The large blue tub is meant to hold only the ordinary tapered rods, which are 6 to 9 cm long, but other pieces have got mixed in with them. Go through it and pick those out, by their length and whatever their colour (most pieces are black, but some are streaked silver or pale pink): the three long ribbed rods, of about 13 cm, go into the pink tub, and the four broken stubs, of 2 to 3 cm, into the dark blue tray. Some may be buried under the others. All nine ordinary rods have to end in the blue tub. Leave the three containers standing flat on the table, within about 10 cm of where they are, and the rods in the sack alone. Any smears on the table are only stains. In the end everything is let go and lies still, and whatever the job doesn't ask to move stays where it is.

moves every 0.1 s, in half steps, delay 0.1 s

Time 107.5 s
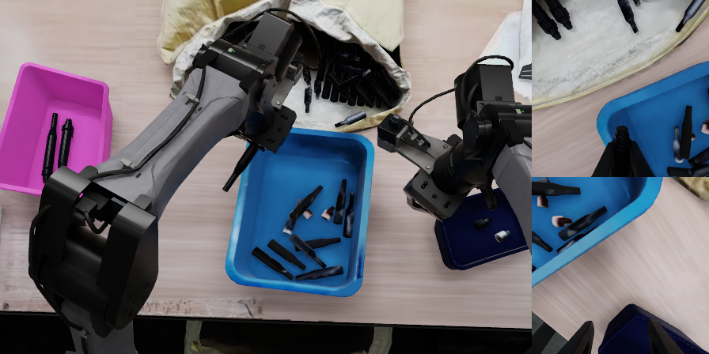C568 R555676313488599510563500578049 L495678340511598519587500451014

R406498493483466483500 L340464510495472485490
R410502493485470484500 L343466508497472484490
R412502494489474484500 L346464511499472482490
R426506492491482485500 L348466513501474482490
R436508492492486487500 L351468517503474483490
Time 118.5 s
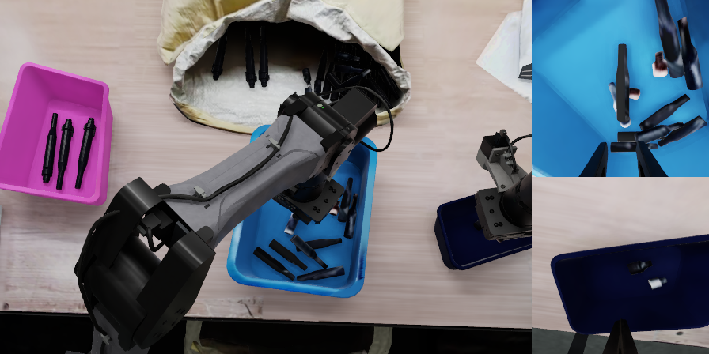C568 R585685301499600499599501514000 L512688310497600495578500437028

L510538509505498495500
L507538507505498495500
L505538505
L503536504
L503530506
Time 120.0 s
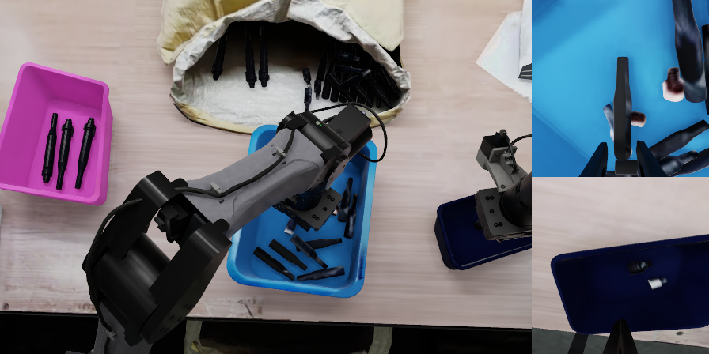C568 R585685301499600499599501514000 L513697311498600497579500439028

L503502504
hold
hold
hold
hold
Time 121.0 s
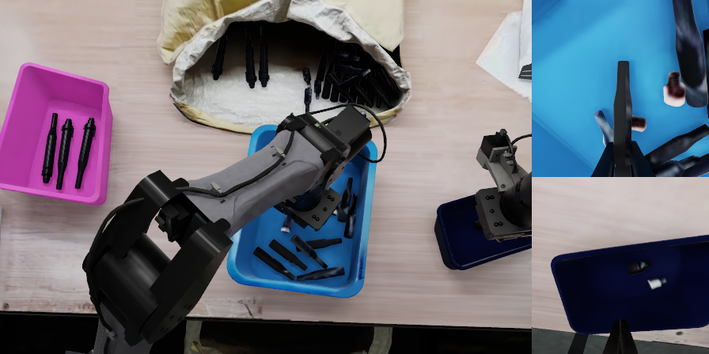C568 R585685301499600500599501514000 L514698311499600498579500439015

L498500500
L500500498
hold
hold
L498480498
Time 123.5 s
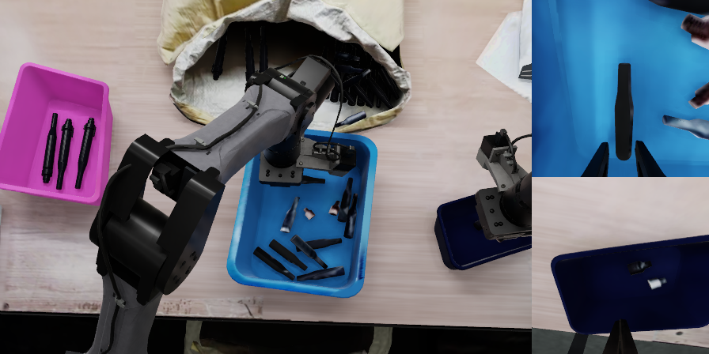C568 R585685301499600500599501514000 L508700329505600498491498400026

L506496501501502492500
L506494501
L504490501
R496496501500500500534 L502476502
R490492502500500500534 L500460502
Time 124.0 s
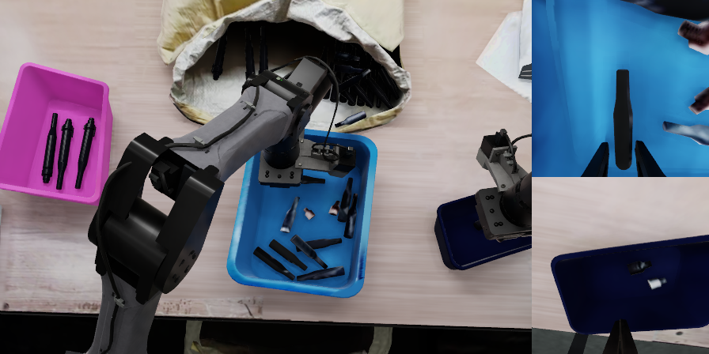C568 R585685301499600500599501514006 L509701329509600497490498401026

R472480503500496500522 L498418502
R456472503500492500500 L496374503502496500500
R426464506502484502500 L476340502504472497500
R410460507502480502500 L448326494501450496500
R398458507506472501500 L414350482497426496500
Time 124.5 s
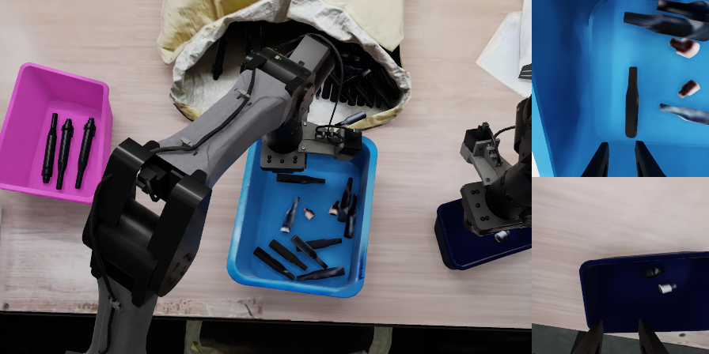C568 R578682303499600499598501521033 L509688331512599500494500400026

R394456507509468503500 L395378481495412497500
R392462508509464505500 L391412477495406497500
R392466510509464505500 L390440472493404497500
R388474510509460507500 L390458474493402497500
R386478511510458509500 L391464479497402496500
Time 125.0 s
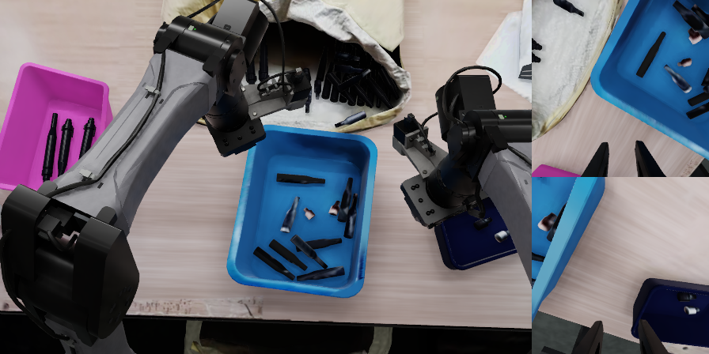C568 R556678306499600503589500545033 L490669332515599508544501410026

R384486511508458509500 L388468486501402496500
R385492513506456509500 L385470491506402497500
R385504515504458510500 L380476497510404500500
R389516514501462508500 L375482504512406502500
R401522514501470508500 L382494509513420506500
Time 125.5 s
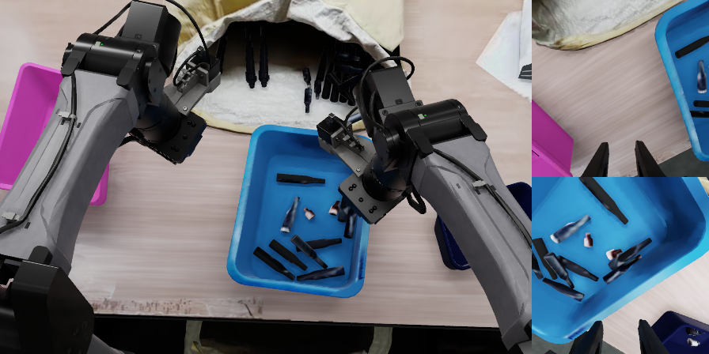C568 R534675309495600507574499567033 L467666328513598512586495450026

R410522517501474508500 L390502512513434506500
R426522518503482508500 L423506513513456508500
R438522518503488508500 L447504513511474508500
R454522516503494508500 L472494513513486508500
R466518514503496508500 L480486513513490508500
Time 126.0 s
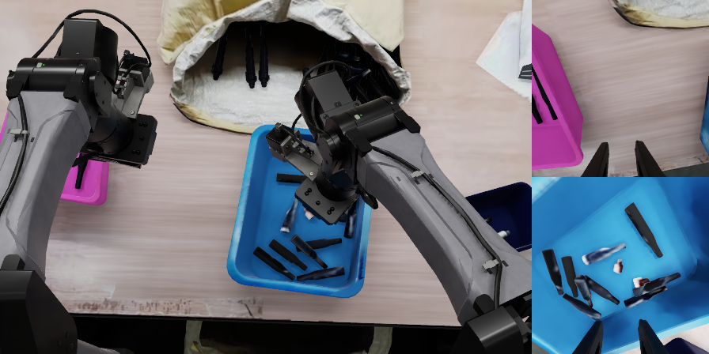C568 R521679309494600504564500577033 L452671328508598516598495479026

R474514514503498508500 L484482511511492508500
R478510512503500508500 L486480510510492509500
R479508509503500508500 L485480509510492509500
R479508509503500508500 L485480509510492509500
R481508507501500506500 L487480508510494509500
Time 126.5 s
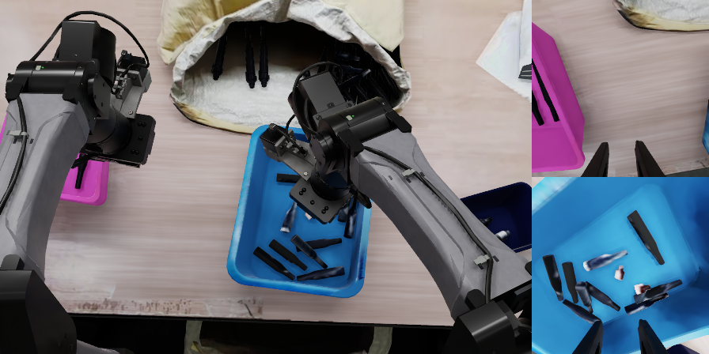C568 R520679310494600505564500577033 L451670328507598518598497480026

R481508505501500506500 L491486506507496507500
R485508505 L495492505
R488504504 L499498504
R494502503
hold
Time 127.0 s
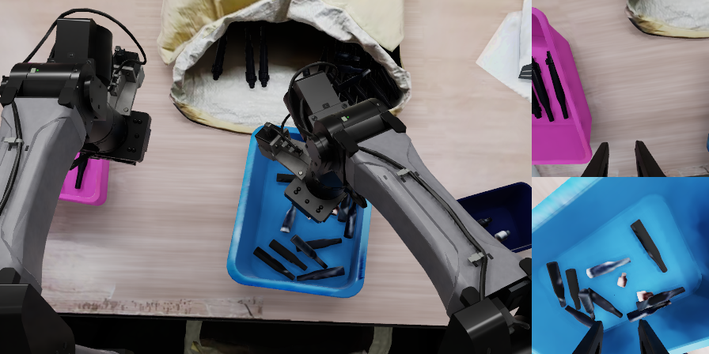C568 R517680311491599506564501577033 L449668329504598522598500483026

hold
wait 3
R504516499500502500496
R504532501500506500500
R506560499500510500500
R508576497498512498500
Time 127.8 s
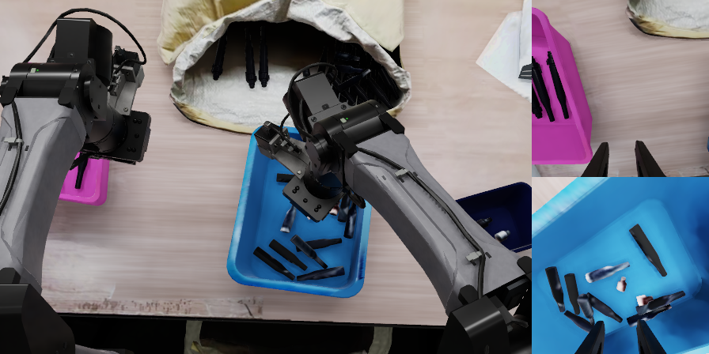C568 R517683312490599507565501576030 L449668329503598522599500483026

R508576499498514498500
R505554505500512500500
R505542507504508499500
R505536505
R508536501
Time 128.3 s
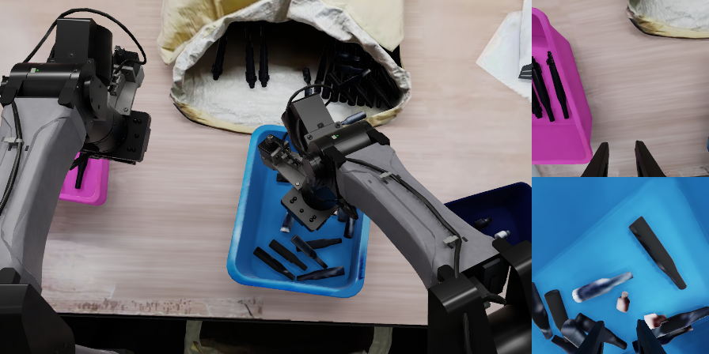C568 R517693311491599506569502572030 L449668329503598522599500483026

R510536498
R510532498
R510526498
R510526496
R512526496
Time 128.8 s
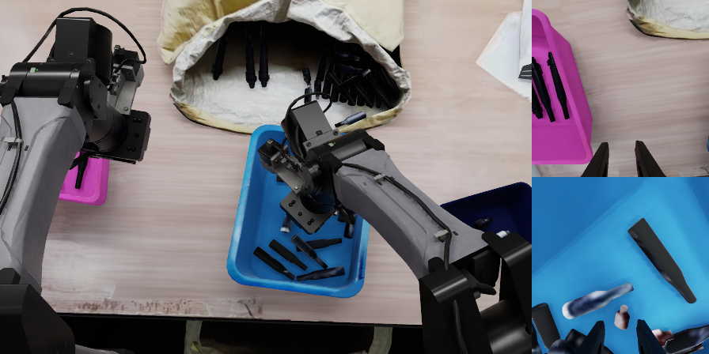C568 R516698312490599508569501572030 L449668329503597522599500483026

R511528494
R513522494
R513516494
R513512494
R513512492
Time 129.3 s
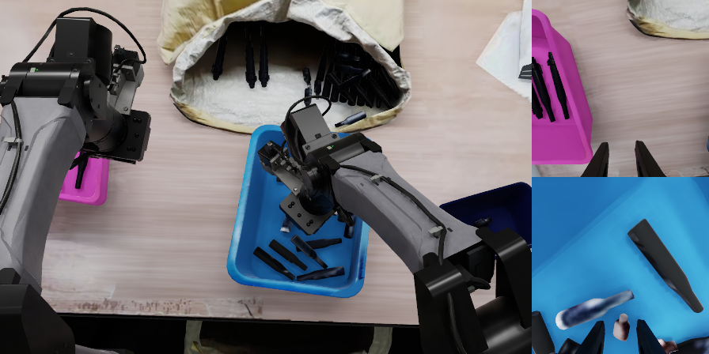C568 R516700312490599508569501572030 L449668329503597522599500483026

R513512492
R511508494
R510504498
R506502499
R506502499
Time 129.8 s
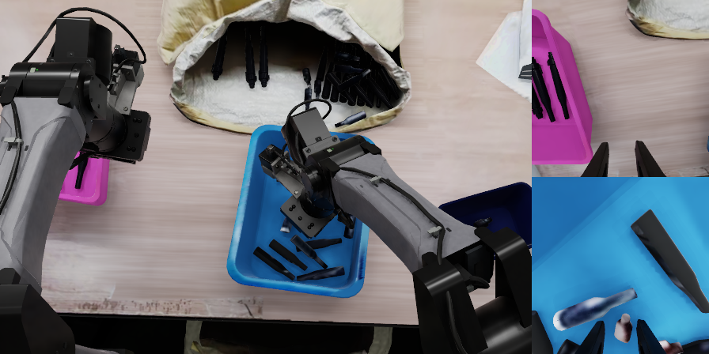C568 R517701311491599507569502572030 L449668329503597522599500483026

hold
hold
hold
R502500502500500500470
R500498502500500500470
R502500502500500500487
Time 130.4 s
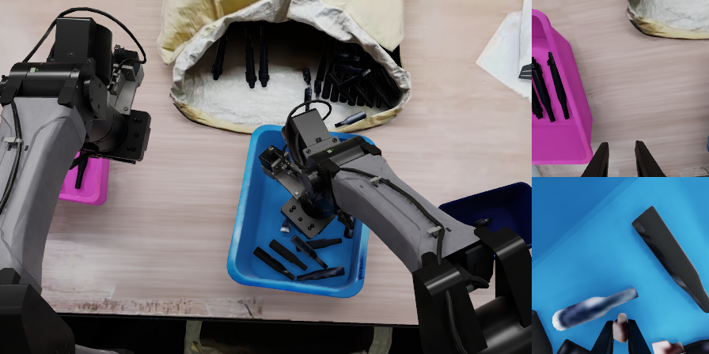C568 R517702311491599506569502572014 L449668329503597522599500483026

R502500500500500500487
R502500502500500500487
R500498502
R500500500
R500500500
hold
R502482500 L508500499
R500464502 L516500499
R500420502 L538500498500500498500
R501376504 L557500499
R516360499502504500490 L581502499499500494500
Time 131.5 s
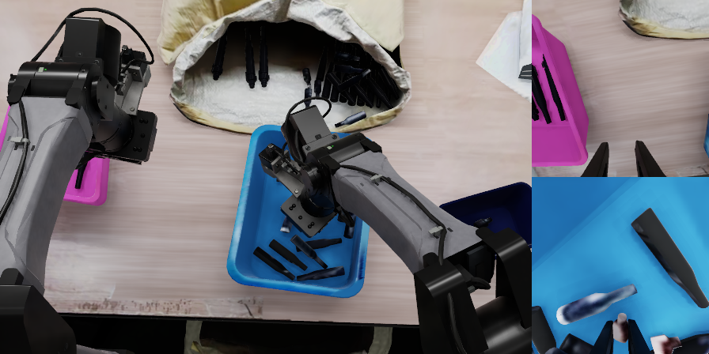C568 R517698312491599506569502572014 L453668329504598522598500481026

R537362488500508498490 L595502499499500492500
R588396469493518495490 L606504501498498490500
R629430460489528492490 L609504500498498488500
R663456453484538488490 L612504502498496488500
R673472445482544487490 L611504500498498486500
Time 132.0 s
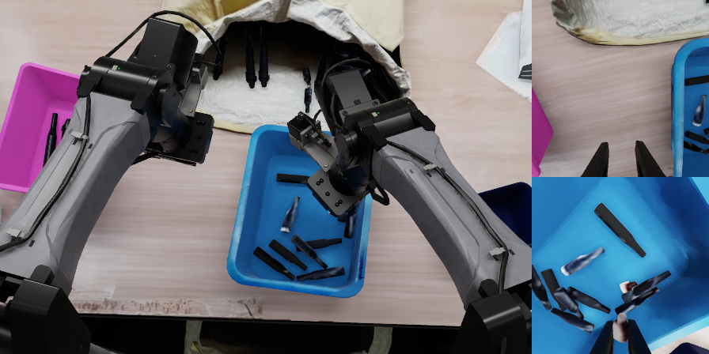C568 R529682313493600506578502563014 L473669329509598520597496475026

R671482443478546487490 L613506500498498486500
R667484444478546487490 L615508499495498485500
R661488445480542489490 L617510499495498483500
R657494444478538491490 L619510499495500481500
R631502446481526495490 L621514494495500481500
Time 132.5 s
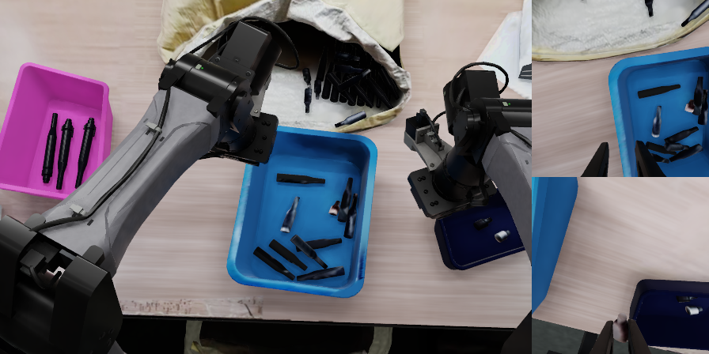C568 R566682307500600496595501530014 L496671329515597519595491472026

R608510452483516497490 L623514494495502481500
R567518465486504498490 L623520494493502481500
R536524472486496500490 L619522495493500483500
R511518480490492502490 L604526493493500485500
R502510486492492501490 L592528491494498487500
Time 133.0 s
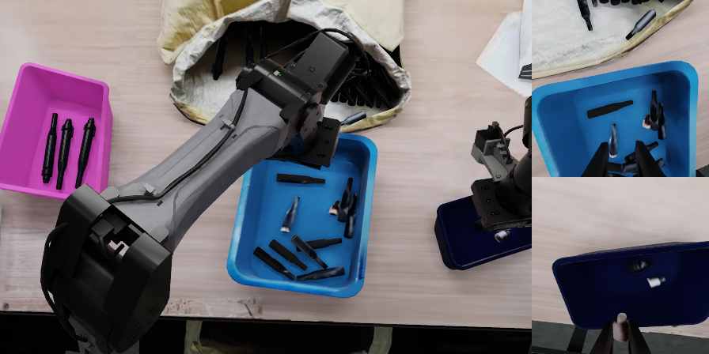C568 R585684302501599490599501516014 L519675329522596517593484468026

R500502490496492501490 L572528492494498489500
R501502492496494501490 L558528495494496491500
R501502492496494501490 L542524495496496490500
R501500492 L530518495497498492500
R501500492 L521510494497498492500
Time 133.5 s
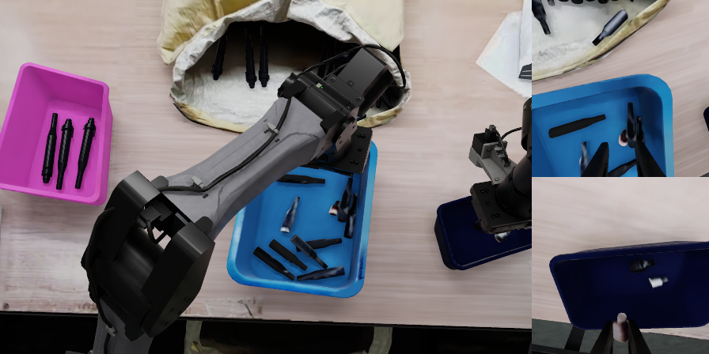C568 R585685301501599489598501519014 L530680329525595517593481468026

R501500492 L513510492495500495500
R499500492 L511510490495500497500
R499500492 L510512488493500497500
R499500494 L510512488493500497500
R497500494 L508512489493500497500
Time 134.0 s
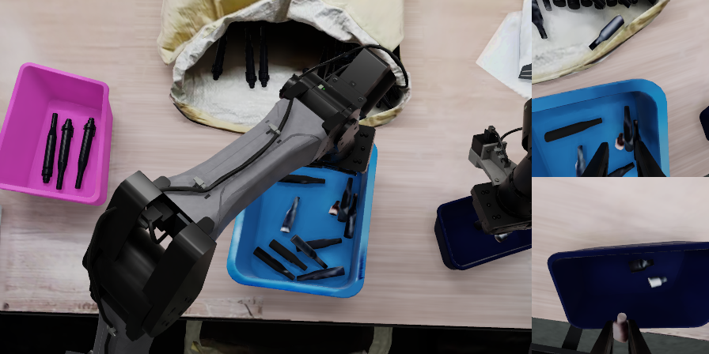C568 R585685301501599489598501520014 L531680329526595517593480469026

R497500494 L509510490495500497500
R497500494 L505506493
R497500496 L501506494
L497506494
L495508495
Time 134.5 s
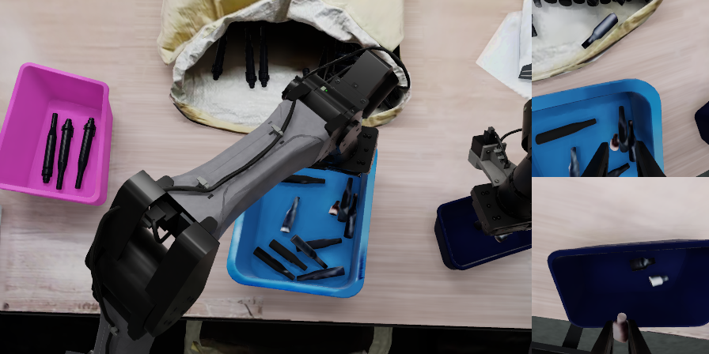C568 R585685301501599488598501520014 L532681329528595516592478469026

L495506495
L495504497
hold
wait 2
R504518501 L502510500500500500495
R506538501 L504522499500500500495
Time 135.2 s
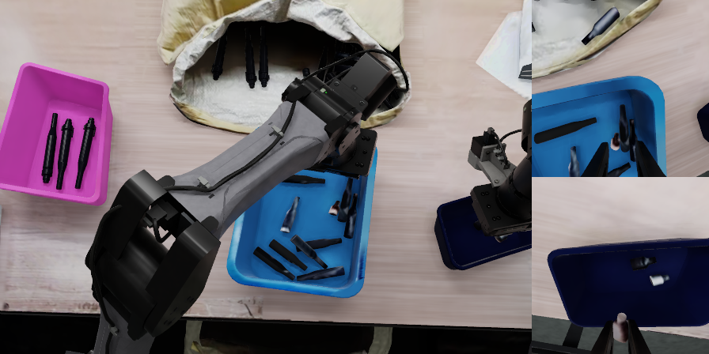C568 R585685300501599487598502520014 L532682328528595515593478469025

R509558503 L510540498
R510562513506502499490 L514550500
R514554522512500498490 L516552501
R512538526513500496490 L513542506
R513526528513500496490 L511530508
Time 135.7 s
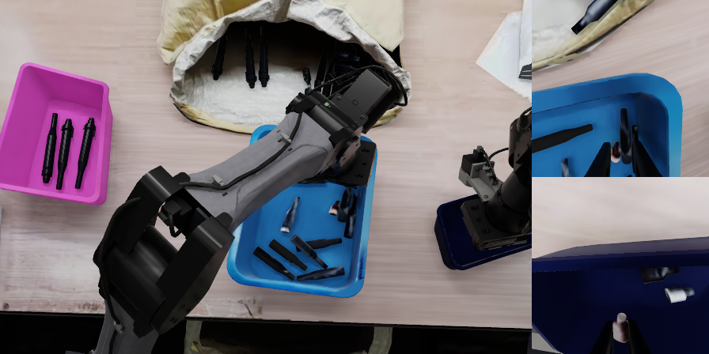C568 R584695297499598482598504519014 L533690326527595514593478469022

R510518527513500496490 L511524508
R510516523512500498490 L509522507
R509514519510500498490 L509524505
R509514519510500498490 L507524503
R507512519508498499490 L505518503
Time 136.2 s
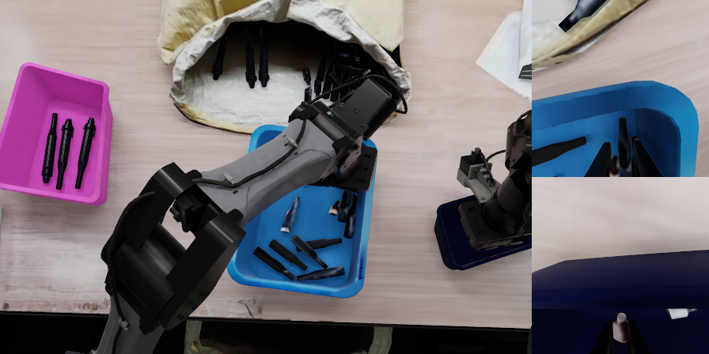C568 R585698298500599484598503519014 L535694327528595514592477469022

R507508517508498499490 L503518504
R507506517508498499490 L505520505
R507502517510498498490 L503518504
R507502517508498499490 L501516504
R507502517508498499490 L500510502
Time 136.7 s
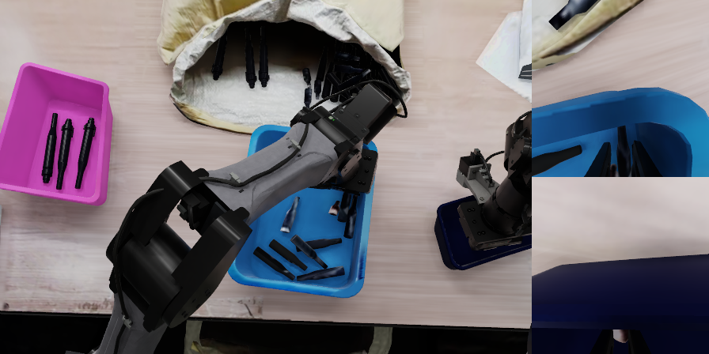C568 R585699299500599485598503519014 L535697327528595514592477469022

R507500515508500499490 L501506504
R504500512506500499490 L499506504
R503500508 L499506504
L498506502
L498504502
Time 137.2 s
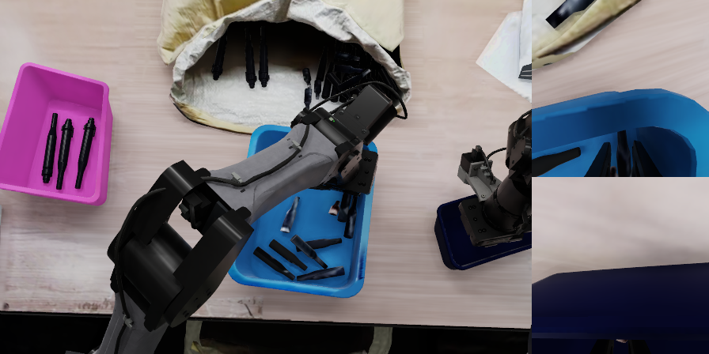C568 R586700300501599488598502520014 L535697327528595514592477469022

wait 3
L500506502
L502512502
L502518500
L502516500
L502516500
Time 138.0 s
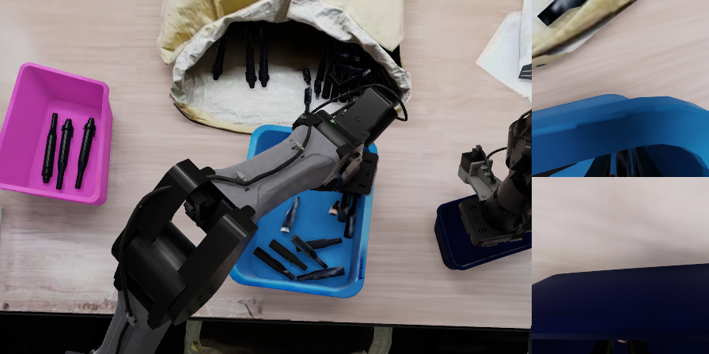C568 R586700301501599488598502520014 L536699327528595514592477469022

L502516502
L500512502
L498508502
L498504502
L498504502
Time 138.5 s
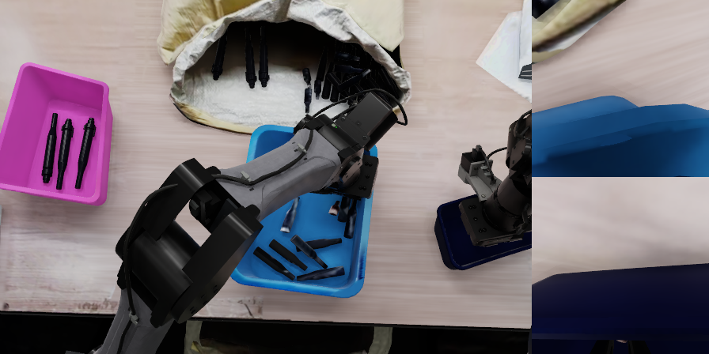C568 R586700301501599488598502520014 L537701326529595514592477469022

L498504502
L498504502
L498504502
L498504502
L498504502
L496504501
L496504501
L496504501
L498504498
L498504498
L498504498
L498504500
L498504498
L498504498
L498504498
R498500498500500500516 L498504498498500502478
R498498498500500500516 L498504498498500502478
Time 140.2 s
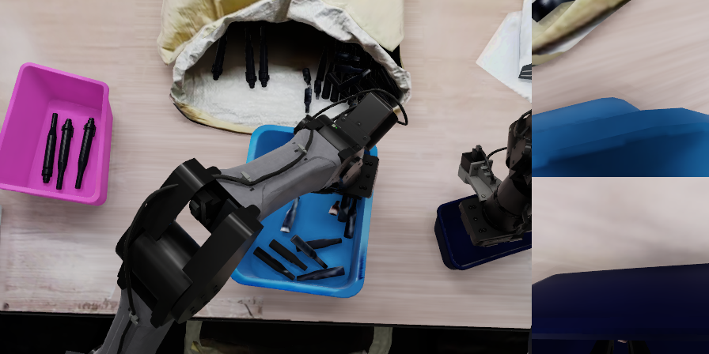C568 R586700301501599488598502520014 L537701327528595515592477469017

R498498498500500500513 L500502498498500500489
R500498500 L500500498498500500489
L500500498498500500489
hold
R500482502 L498486498
R500464500 L496470499
R500432502 L482438499500500502490
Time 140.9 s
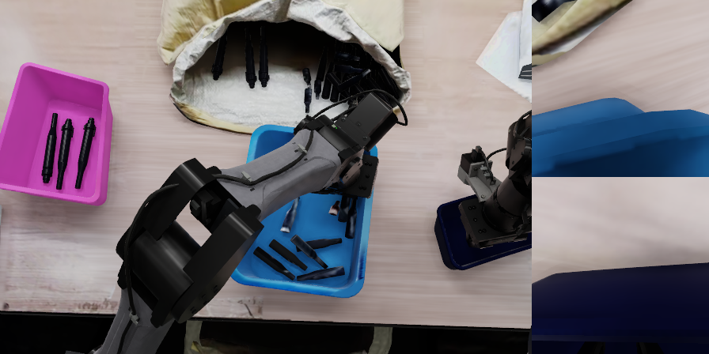C568 R586700300501599487598502520028 L536701327528595515592478469012

R501402506 L472404501503498504490
R502400512506500497500 L443392497510496509490
R501416504 L419380499520494513490
R497450494 L395390501531492515490
R497472494 L376416500534492521490
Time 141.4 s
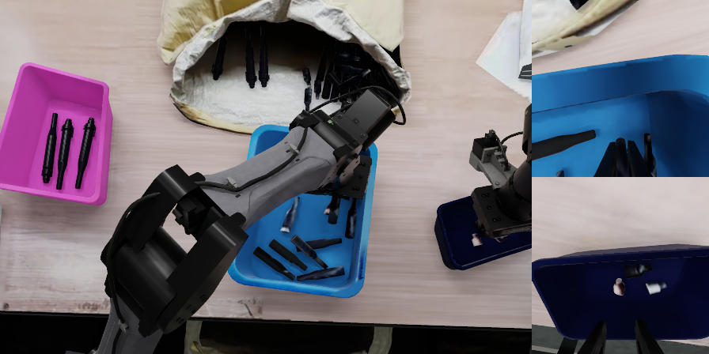C568 R586687301501599487598502520028 L528693324520596519595486471012

R498478498 L376460498528492522490
R499478504 L387486504525494518490
R499480508 L425500514524498508490
R500480510 L461504525522500498490
R502482510 L495490533523502490490
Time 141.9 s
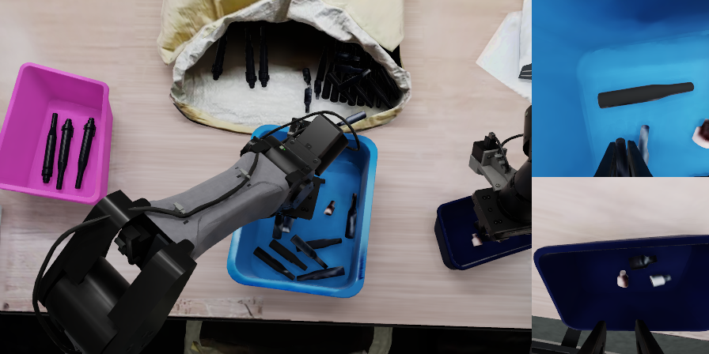C568 R586687299500599486598503520028 L507698319503597523597503475012

R503486506 L508480535522502486490
R496486503502502500511 L510470535518502489490
R490486502502502500511 L508466533518502489490
R473480507504506501506 L508466533516502489514
R455472509506512501500 L505468528515500491512
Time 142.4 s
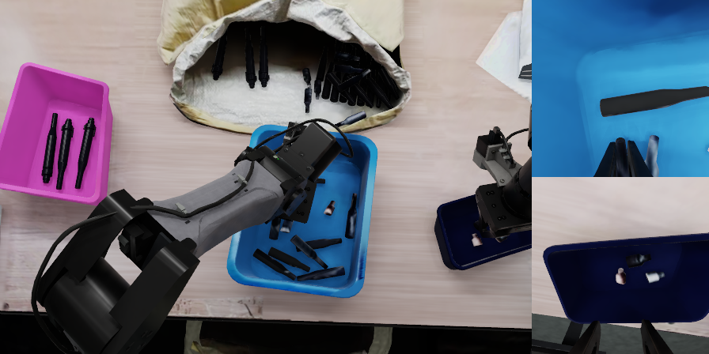C568 R586684300501599488598502519038 L506701320505596526597502474012

R430468516512524502500 L502466526515500491510
R412466521519536503500 L502468522513500494500
R400474521523550504500 L501454518511500494500
R396484519525558506500 L502438514509502494500
R398500521525564506500 L504400510505502495500
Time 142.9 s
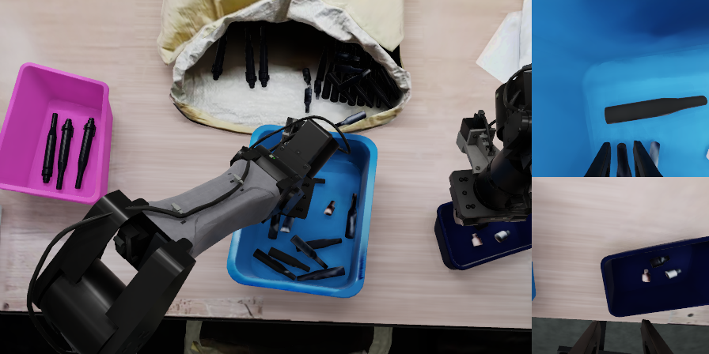C568 R572675303502600498600498506038 L506699322507595531597501474022

R403508528529566503500 L503372506
R407512536531568501500 L499346504
R411512539534570496500 L489338496
R416512542535572492500 L445370487491498506500
R420512544535572488500 L410402480485496509500
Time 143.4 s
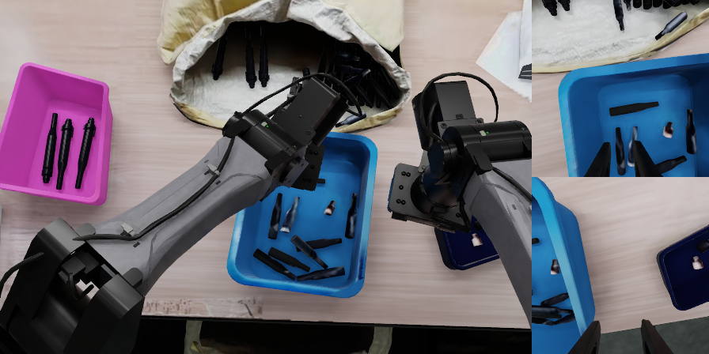C568 R551674304503599510596500473038 L509675327511592537597498474022

R420516544534570484500 L365438480479496509540
R420520546532568483500 L349456480479496508540
R427528551528562483500 L345466485478500504540
R437532551526554486500 L351478482478502502530
R457536544520542489500 L361498478478506500521
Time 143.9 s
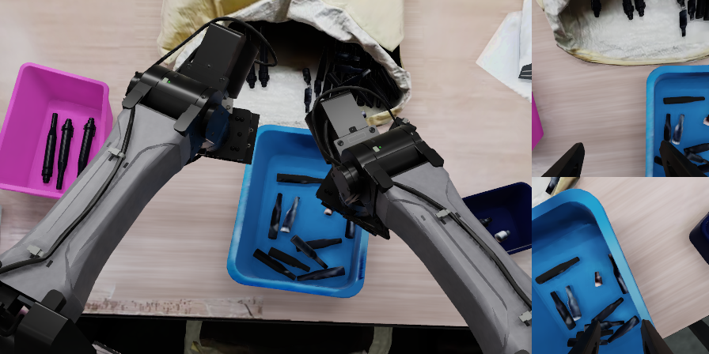C568 R531675309517596522581499441038 L475663331501595532599504486085

R466536538516530489500 L371508479477508498506
R479536534513520492500 L397516476481512495500
R487534531509512492500 L421522477485514492500
R494530525507508493500 L462526476486516490500
R494526525507506495500 L489526480490516489500
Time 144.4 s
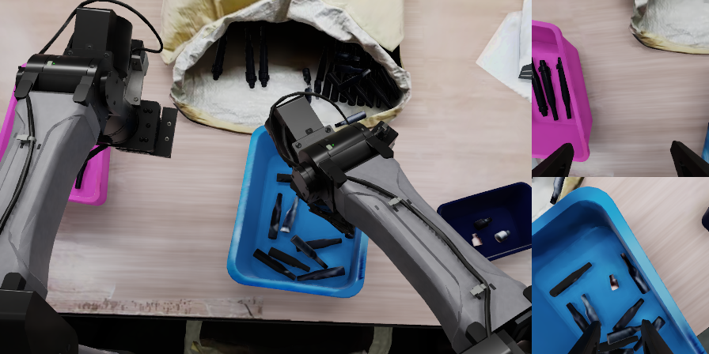C568 R527678311522595523574500432038 L449666331498597524599505489091

R496524525507504495500 L510514488494514489500
R496524525507502495500 L519508493496510488500
R496524525507502493500 L520500497500506490500
R496524523507502493500 L518500497500504490500
R495520519505502495500 L518500497498504490500
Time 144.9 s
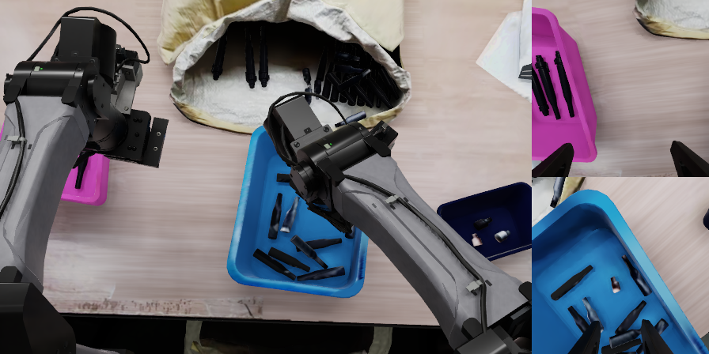C568 R527679312523594524573500431038 L448668329499598522599504484091

R496512513 L518496497500504490500
R499504508 L516496497499502492500
L512496498499502494500
L508496499
L504496499
